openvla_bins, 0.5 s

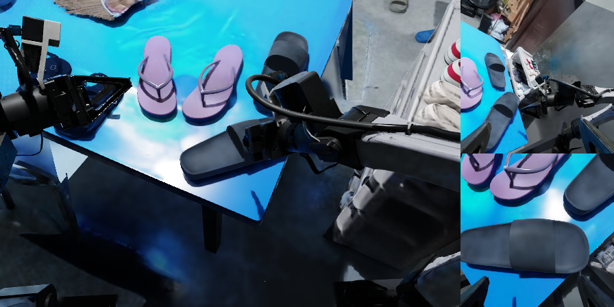R 75 -36 746, -36 -6 93, 90 -27 33, 91. L -170 -101 551, 85 -37 36, 45 19 -87, 91. Camera 729, 4 -50 -86

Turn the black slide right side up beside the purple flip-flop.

128 127 125 128 128 128 254 128 128 128 128 128 128 254
